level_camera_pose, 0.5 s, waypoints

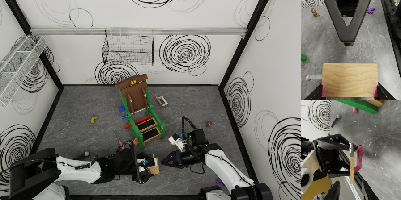R 77 779 279, -87 49 -2, 48 85 21, 33. L 10 818 274, 82 54 21, 14 17 -98, 70. Camera 897, 1 77 64, 100 -1 0
R519695320413549498548585521033 L503705318582554521514517402070

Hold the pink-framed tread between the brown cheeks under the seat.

R519694319412547496545587521034 L504703319583551521514517402030
